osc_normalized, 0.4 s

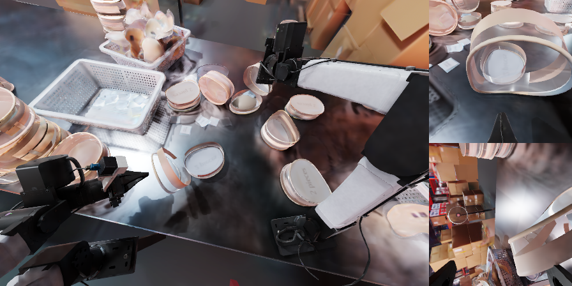R 574 -276 221, 89 -18 -42, -42 8 -91, 93. L 198 172 105, 37 -85 -38, -92 -40 1, 0. Camera 59 10 530, 47 -12 -87, -12 -99 7

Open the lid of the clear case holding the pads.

[0.213, -0.254, 0.037, -0.001, -0.007, -0.002, -1.00, 0.000, 0.000, 0.000, 0.000, 0.000, 0.000, 1.00]
